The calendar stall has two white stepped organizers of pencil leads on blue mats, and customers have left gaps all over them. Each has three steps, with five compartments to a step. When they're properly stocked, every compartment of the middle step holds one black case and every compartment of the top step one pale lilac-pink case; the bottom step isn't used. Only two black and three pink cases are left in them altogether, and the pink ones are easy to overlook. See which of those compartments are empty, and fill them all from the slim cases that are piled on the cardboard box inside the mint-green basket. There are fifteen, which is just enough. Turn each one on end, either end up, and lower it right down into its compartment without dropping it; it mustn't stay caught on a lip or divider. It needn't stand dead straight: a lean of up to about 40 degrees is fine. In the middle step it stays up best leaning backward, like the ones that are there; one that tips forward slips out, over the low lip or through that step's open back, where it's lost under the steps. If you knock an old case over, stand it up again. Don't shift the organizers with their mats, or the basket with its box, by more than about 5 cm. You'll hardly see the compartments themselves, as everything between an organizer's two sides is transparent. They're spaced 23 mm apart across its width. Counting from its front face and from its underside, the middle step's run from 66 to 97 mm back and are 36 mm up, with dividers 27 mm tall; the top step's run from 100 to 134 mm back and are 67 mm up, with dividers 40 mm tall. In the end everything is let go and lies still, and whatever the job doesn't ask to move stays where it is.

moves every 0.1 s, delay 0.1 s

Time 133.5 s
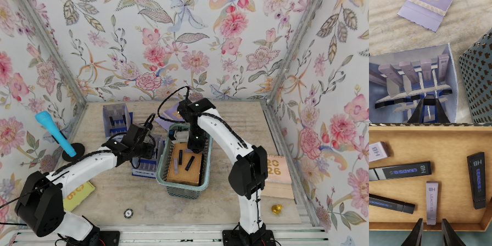C551 R514681358501600499518501598024 L462693370524579556594497465013

R500506500 L502516498
R499502501 L501515497
R499499502 L501512499
R499497502 L501510499
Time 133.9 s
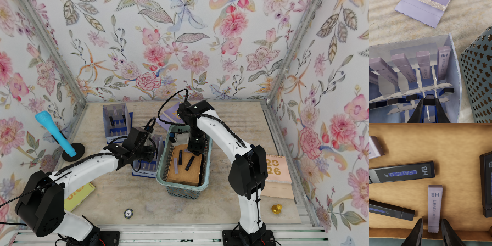C551 R514684358502600497518502598024 L462697369524579556593497465013

R499497502 L501507500
R499497502 L501506500
R499497502 L500505500
R499497502 L500505500
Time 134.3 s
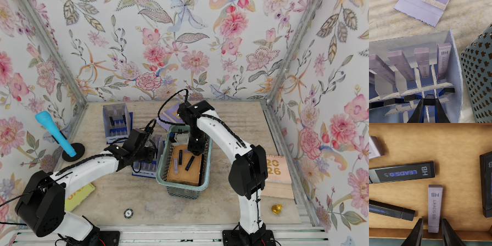C551 R514684358502600498518502598024 L462697369524579556593496465013

R499497502 L500505500
R499497501 L500505500
R500497500 L500505500
R500497499 L500505500
